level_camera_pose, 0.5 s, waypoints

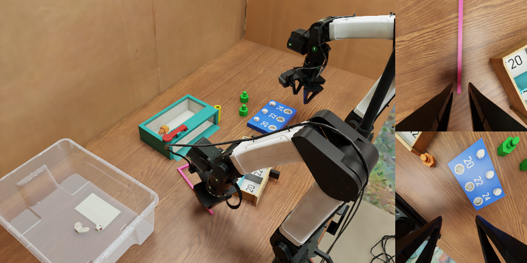R 363 642 915, -8 100 -3, -33 1 94, 59. L 32 738 544, -17 94 28, 85 -1 53, 26. Camera 779, 0 66 75, 100 0 0
R591660479492600497467501594059 L508684386483594528585499553026

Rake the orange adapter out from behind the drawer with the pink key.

R591660479492600497467500594060 L508687385483595528585500553026
